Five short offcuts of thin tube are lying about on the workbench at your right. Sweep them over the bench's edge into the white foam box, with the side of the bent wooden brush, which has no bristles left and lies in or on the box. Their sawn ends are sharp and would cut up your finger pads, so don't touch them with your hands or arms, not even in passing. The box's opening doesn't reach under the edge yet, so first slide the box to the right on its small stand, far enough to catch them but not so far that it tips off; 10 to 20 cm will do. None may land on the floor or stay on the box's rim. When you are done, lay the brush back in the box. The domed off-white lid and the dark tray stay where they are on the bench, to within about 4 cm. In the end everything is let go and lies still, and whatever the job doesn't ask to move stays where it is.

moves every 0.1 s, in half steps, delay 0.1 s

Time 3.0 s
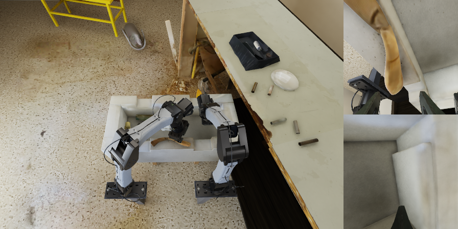C559 R567736379551582524586450488000 L516719344525597492540497592056

R542562481493512462500 L500574483491498510500
R534540482495508472500 L493558483491498510500
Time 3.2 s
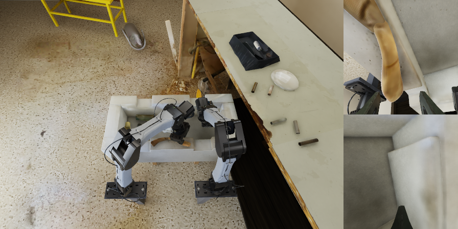C559 R569740379557579523582445486000 L516722344524597492540498592056

R522520480494506481500 L492542486493500509500
R516504485498504490500 L492530486493500509500
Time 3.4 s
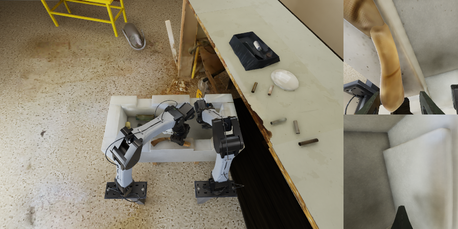C559 R571742378561576521579440486000 L516724344524597491539498592056

R510504487497502493500 L493526488495500509500
R508506488496500495500 L491526488495500509500
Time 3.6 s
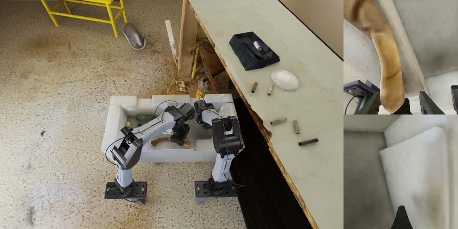C559 R571742378563575521578439485000 L516724343524597491539499592056

R506506487 L491526488495500509500
R504506490 L493524492495500509500
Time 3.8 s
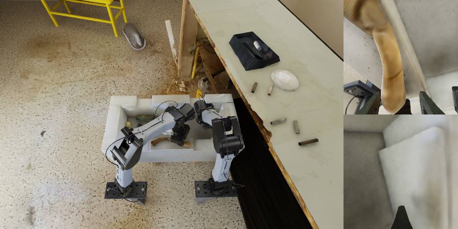C559 R572742377563575521578439485000 L516725343523597490539500592056

R503506492 L494516496496500506500
R502504495 L495508498
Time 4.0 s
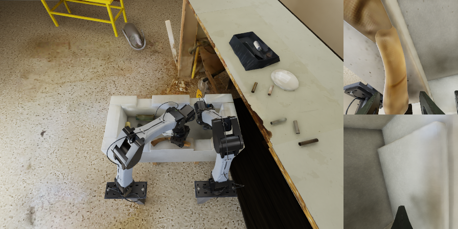C559 R572742377563574520577438485000 L516727342521597489539502592056

R501502497
hold
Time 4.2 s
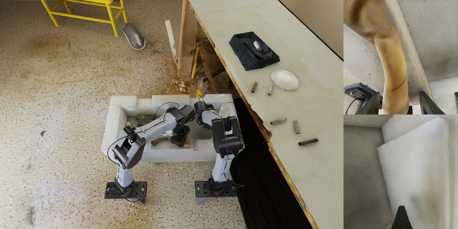C559 R572743376564574520577438486000 L516727342521597489539502592056

hold
hold
R507502501500502494500 L497502497500500500460
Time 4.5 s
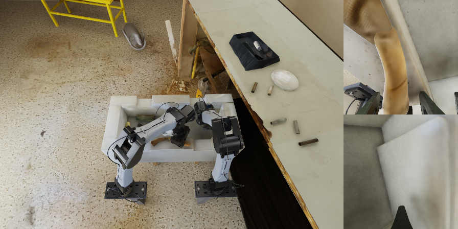C559 R572743376564574520577438486000 L516727342521597489539502592056

R515506500500504489500 L493502494500500500460
R524506501501504487500 L493500494500500500477
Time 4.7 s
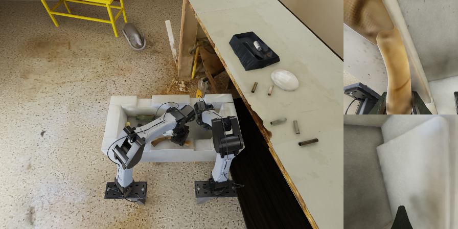C559 R573743376565573519576436486000 L516727343522597489539502592030

R529504501503504486500 L493500492500500500482
R542500498500504489500 L496454500497502499482
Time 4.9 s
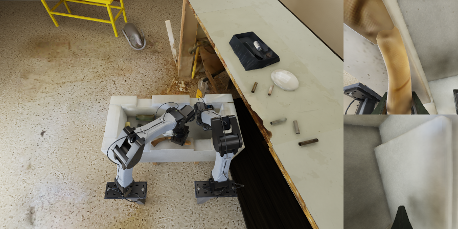C559 R574744377568570521573434484000 L515727342521597488539503592030

R554500495497502493500 L496408506497502497482
R576500495496502495500 L516372541499502481490
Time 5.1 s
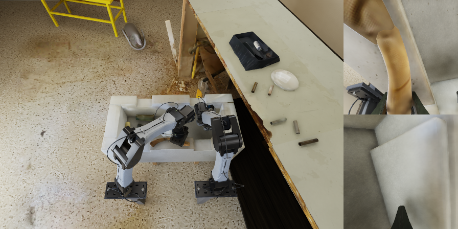C559 R577744378569570521573434483000 L513723339516597484539509592030

R586498494494500496500 L540358579506502461490
R611490488493502494500 L540368589501498450490
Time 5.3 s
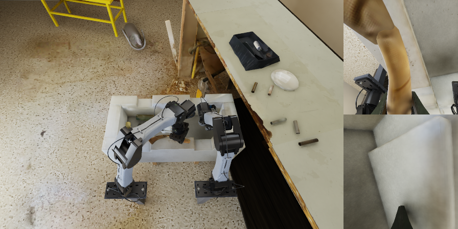C559 R579746379566571523575436484000 L516712345524596486539504592030

R624484482492504490500 L541376587499498444490
R619478485494502490500 L547380589500496435490
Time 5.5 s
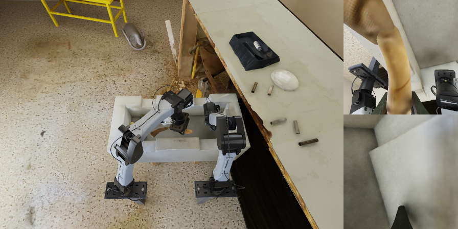C559 R589747378567571520574435483000 L518703353535593486536500593030

R608476491494500491500 L550380592500496429490
R594474492495498493500 L536414559498500447490
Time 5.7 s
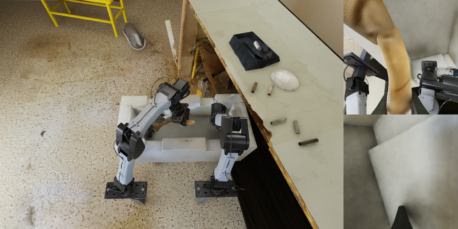C559 R597747378568570520573434483000 L521695362550586489532494594030

R583474492496498495500 L524444523499504466490
R555476493 L515466500501506480490
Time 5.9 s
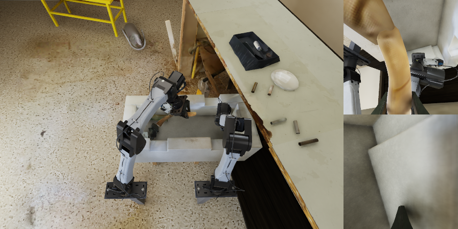C559 R603747378568571519573434484000 L522692365557581488530493595030

R536478494 L512468497502506484490
R523478497 L508472499504504488490
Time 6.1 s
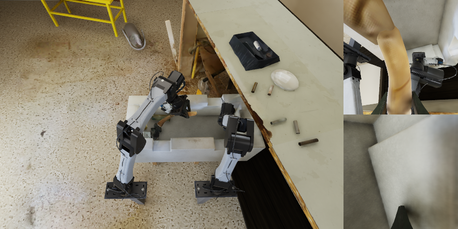C559 R605747377568571519573433487000 L523692365558580487531493595030

R521478498505502496500 L508474499504504490490
R521478498505504496500 L507476501505504491490
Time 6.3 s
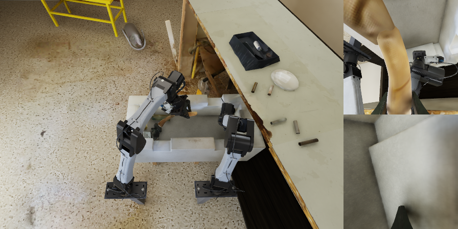C559 R605747377568571519573433487000 L524691364560579486532492595030

R521478498505504496500 L503478503504502494490
R518478497505504496500 L501486502
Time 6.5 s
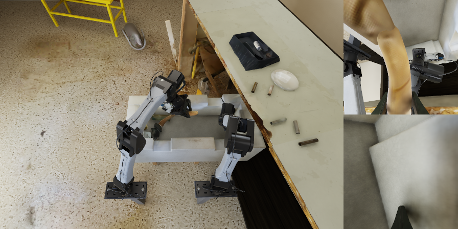C559 R605747377568571519574433487000 L524689365562578487532490594030

R516478498505504496500
R511482500502504495500 L498504501
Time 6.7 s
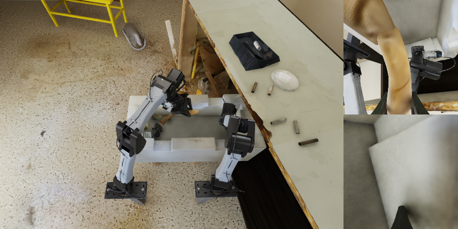C559 R606746377568571519573434486000 L525688365562577487532489594030

R506488500 L498504501
R503492501 L498504501
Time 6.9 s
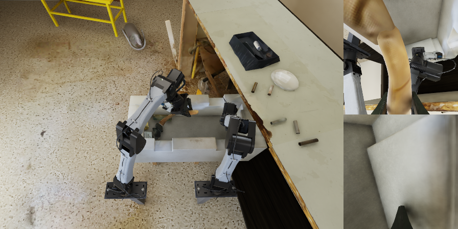C559 R607745377569570519573433485000 L524688364562577487533490594030

R503492501 L498504501
R501494502 L499504503
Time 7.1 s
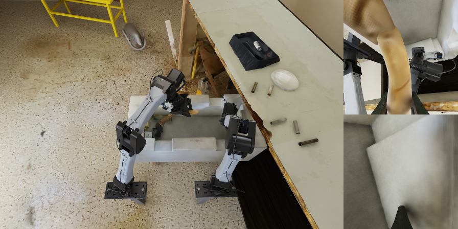C559 R607745377569570519572433485000 L524688364562577487533490594030

R501496502 L499504503
R499496503 L499504503
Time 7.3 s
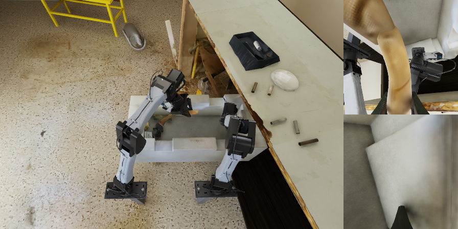C559 R607745377569569519572432485000 L524688364562577487533490594030

R499498503
R500498504
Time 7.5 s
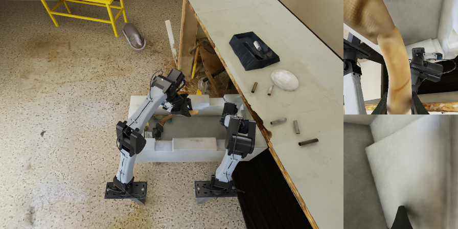C559 R607744377570569518572432485000 L524688365562578487533490594030

R498498505
R498498505
R498498505
R498498505
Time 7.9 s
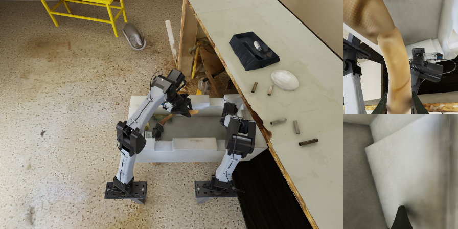C559 R607744377570569518572432485000 L524688365562578487533490594030

R498498505
R498500505
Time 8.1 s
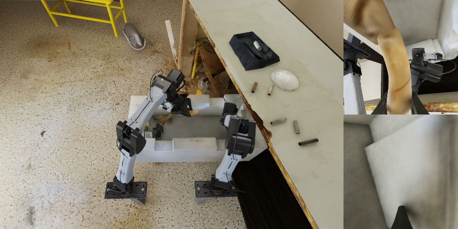C559 R607744377570569518572432485000 L524688365562578487532490594030

R452468500495470498500
R407440494488440496500
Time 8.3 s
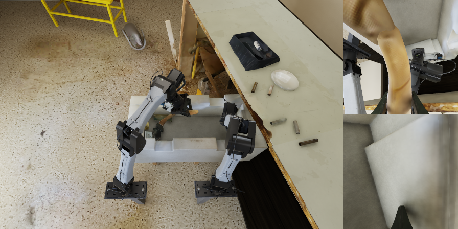C559 R607743377570569519571431486000 L524688365562578487532490594030

R369422486484414491540
R347438479479400491540
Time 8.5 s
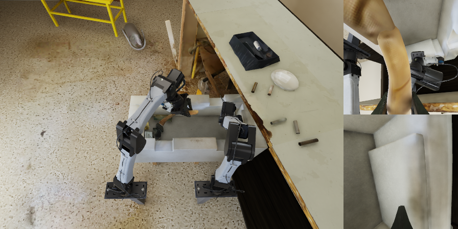C559 R599730377570564533568427496016 L524688365562578487532490594030

R340468472477392490534
R335480471478388487512
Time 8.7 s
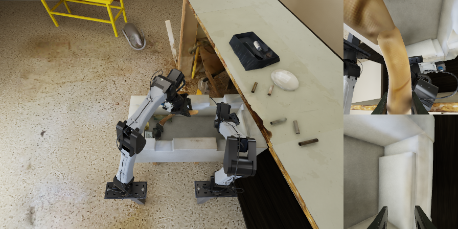C559 R588722375563561548563424514045 L524688365562578487532490594030

R331490471483384485506
R325494473490382480500
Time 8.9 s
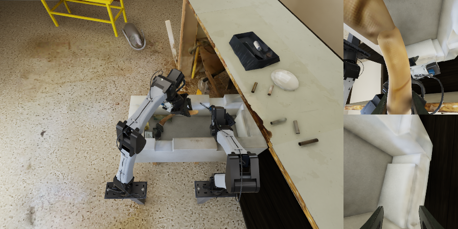C559 R576716373552558563553420529050 L524688365562578487532490594030

R321504468495382476500
R317510463498380473500
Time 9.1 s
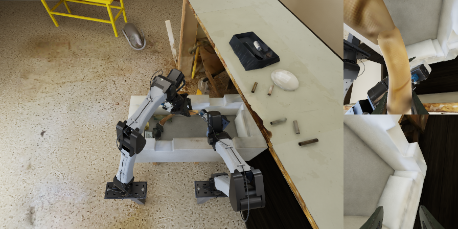C559 R563712372536552578538416538050 L524688365562578487532490594030

R318516459501380470500
R316516455504380468500
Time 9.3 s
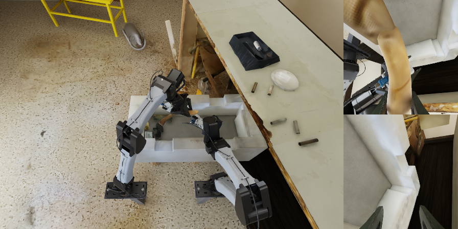C559 R547707369512544589516411542050 L524688365562578487532490594030

R313516452507382465500
R313514448511384463500
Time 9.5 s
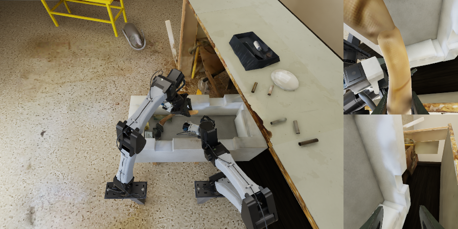C559 R537705367497539592503408540050 L524688365562578487532490594030

R315506447515386462500
R319502446519390460500
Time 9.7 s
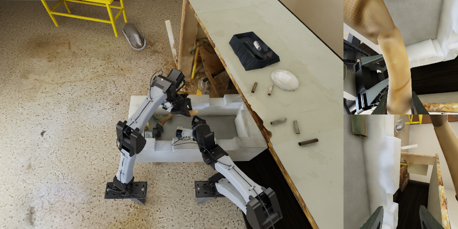C559 R524702364476534591486406532050 L524688365562578487532490594030

R319494452523394461500
R318482459526398464500
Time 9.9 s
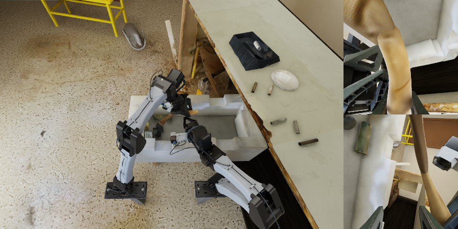C559 R512701362459532585470407521050 L524688365562578487532490594030

R366482467520424475500
R417498471511448485500
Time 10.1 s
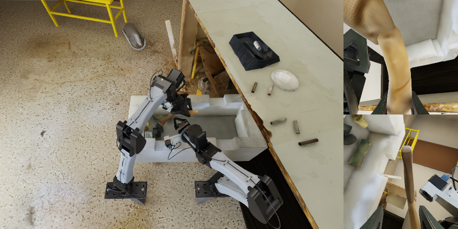C559 R501697361446529579461408507050 L524688365562578487532490594030

R453516474503466490500
R462518476498472494500
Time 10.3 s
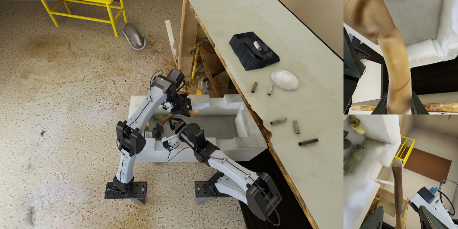C559 R500696360443529577458409503050 L524688365562578487532490594030

R466518479497476497500
R467518481496478500500
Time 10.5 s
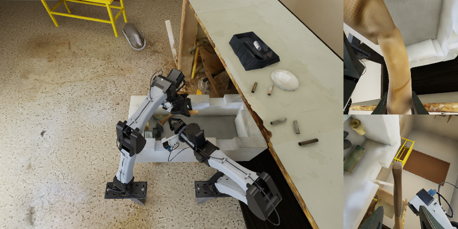C559 R499697360442530576457410502050 L524688365562578487532490594030

R472514483496482500500
R481512484496486500500
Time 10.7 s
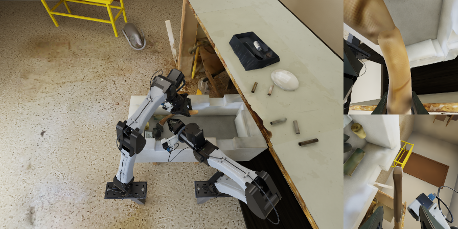C559 R496698359438530572457410501050 L524688365562578487532490594030

R487508490496490501500
R493506494
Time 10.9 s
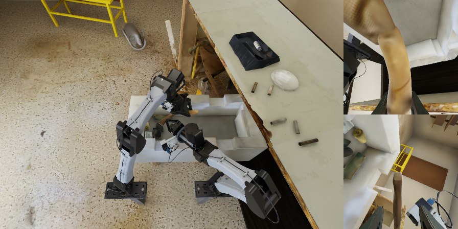C559 R496698358436530571457410500050 L524688365562578487532490594030

R499506496
hold
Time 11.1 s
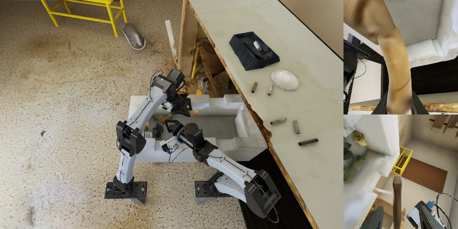C559 R495698357435531569457410500050 L524688365562578487532490594030

R503502501
R503502501
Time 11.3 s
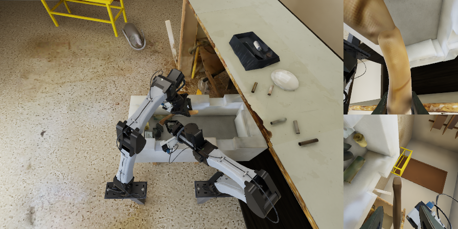C559 R495698358435530570458409500050 L524688365562578487532490594030

R503502501
R503502501
R503502501
R503502501
R503502501
R503502501
hold
R487514516497504503496
R472524533494504507500
R468536539491504504494
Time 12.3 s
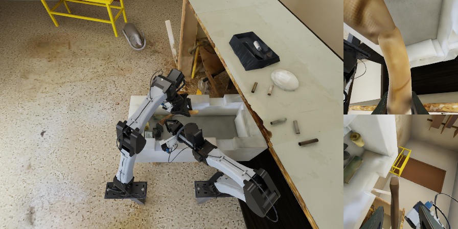C559 R493699360435529570460409500047 L524688365562578487532490594030

R467530537492504501500
R467506535499502503494
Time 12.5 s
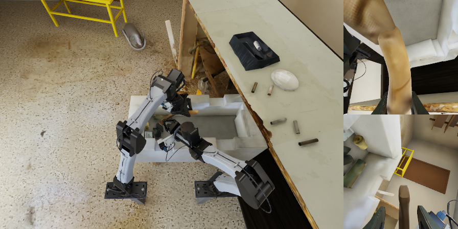C559 R491705362436533569459409505044 L524688365562578487532490594030

R465494536
R476490525
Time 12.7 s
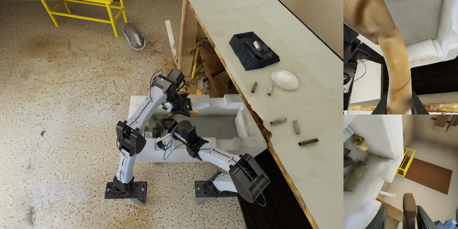C559 R488705365436532569459409505040 L524688365562578487532490594030

R484490515
R490486508
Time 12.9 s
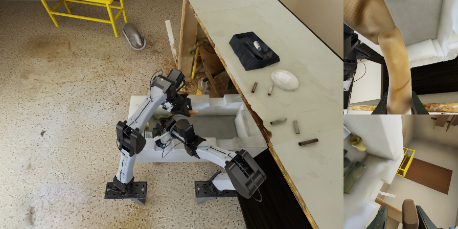C559 R488706366436533569459409505040 L524688365562578487532490594030

R492482507
R492484507
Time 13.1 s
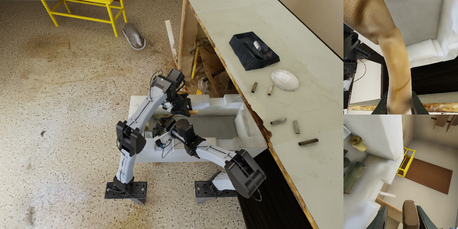C559 R487706366436533569459409505040 L524688365562578487532490594030

R492484507
R493488505
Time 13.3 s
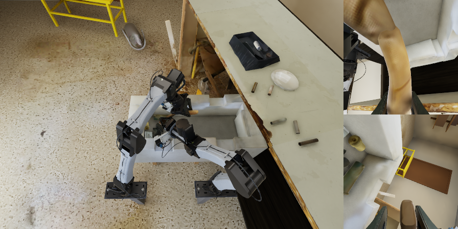C559 R487705367435532570460409504040 L524688365562578487532490594030

R496494501
hold
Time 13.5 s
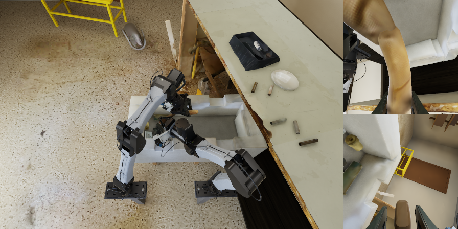C559 R486704367435531570460408504040 L524688365562578487532490594030

hold
hold
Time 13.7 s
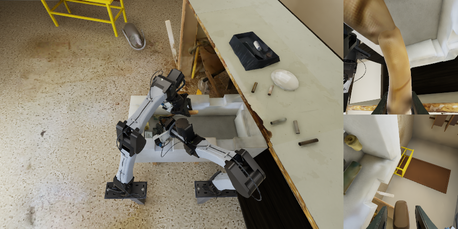C559 R486704367435531570460408504040 L524688365562578487532490594030

R502498499500500500460
R503498497500500500460
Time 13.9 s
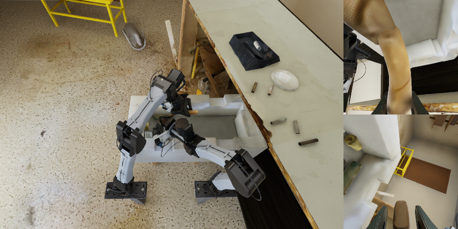C559 R486704367436531570460408504015 L524688365562578487532490594030

R503498497500500500485
R501498497500500500486
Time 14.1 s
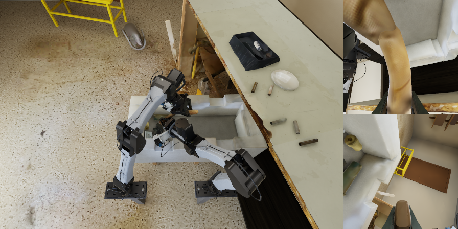C559 R486704367436531570460408504015 L524688365562578487532490594030

R501496497500500500486 L500498500502502499524
R501496497500500500486 L497496499502502499524
